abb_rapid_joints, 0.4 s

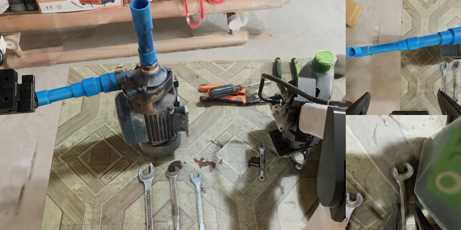R joints -12 95 49 -23 8 -26, 328 -321 18, 31 -21 -93, 19 -94 27, 21. L joints 13 78 98 -85 7 11, 273 274 296, 43 -2 -90, 1 -100 3, 92. Camera -135 6 774, 61 -4 -79, -6 -100 0
T_ROB_R: MoveAbsJ [-11.8,95.5,48.7,-23.5,8.3,-26.4], vmax, fine, tool0;
T_ROB_R: g_MoveTo 20.8;
T_ROB_L: MoveAbsJ [13.2,78.0,97.7,-85.2,7.2,10.9], vmax, fine, tool0;
T_ROB_L: g_MoveTo 91.8;

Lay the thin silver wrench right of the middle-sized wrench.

T_ROB_R: MoveAbsJ [-12.5,95.7,46.8,-22.8,7.3,-27.3], vmax, fine, tool0;
T_ROB_R: g_MoveTo 14.1;
